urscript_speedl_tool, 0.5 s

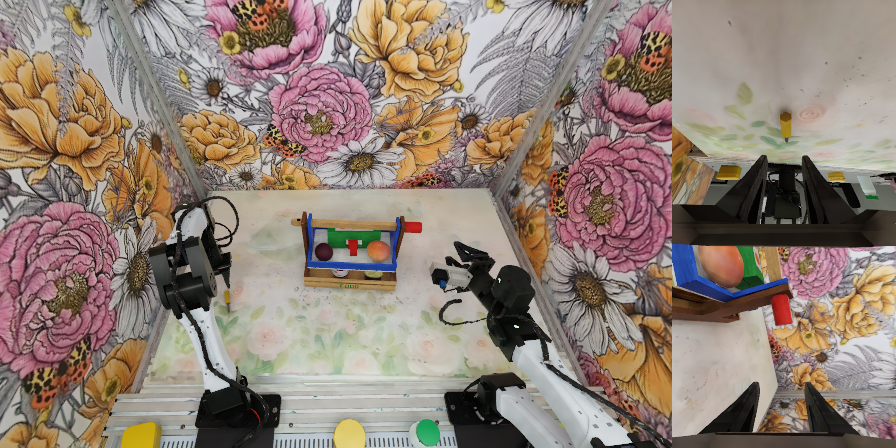R 305 667 446, -31 18 93, 19 -95 25, 49. L -338 827 433, 13 92 -38, 95 -1 31, 36. Camera 889, 0 78 63, 100 0 0

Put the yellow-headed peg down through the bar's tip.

speedl(in_tool([0.000, 0.001, 0.000, 0.00, 0.00, 0.00]), a=5) # right
rq_move(118) # right
speedl(in_tool([0.023, 0.000, 0.046, 0.00, -0.01, 0.00]), a=5) # left
rq_move(155) # left
